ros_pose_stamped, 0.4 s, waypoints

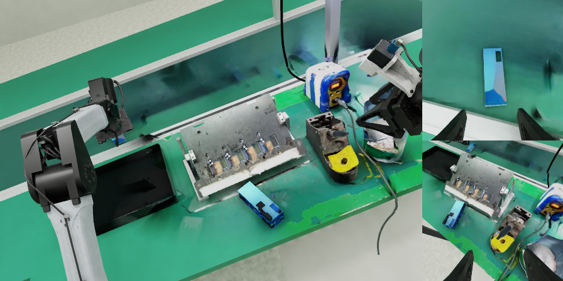R 169 -185 237, 66 47 -58, 58 -82 0, 60. L 609 354 57, 64 23 -73, 22 -97 -11, 60. Camera -216 128 710, 70 -4 -72, -28 -93 -23
right_pose: {position: {x: 0.1686, y: -0.1850, z: 0.2366}, orientation: {x: -0.848, y: -0.270, z: -0.435, w: 0.137}}
right_gripper: {position: 0.0601}
left_pose: {position: {x: 0.6094, y: 0.3536, z: 0.0569}, orientation: {x: -0.927, y: -0.085, z: -0.353, w: 0.092}}
left_gripper: {position: 0.0595}

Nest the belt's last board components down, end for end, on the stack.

right_pose: {position: {x: 0.1685, y: -0.1849, z: 0.2365}, orientation: {x: -0.848, y: -0.270, z: -0.435, w: 0.137}}
right_gripper: {position: 0.0603}
left_pose: {position: {x: 0.6299, y: 0.3591, z: 0.0560}, orientation: {x: -0.916, y: -0.092, z: -0.379, w: 0.090}}
left_gripper: {position: 0.0600}
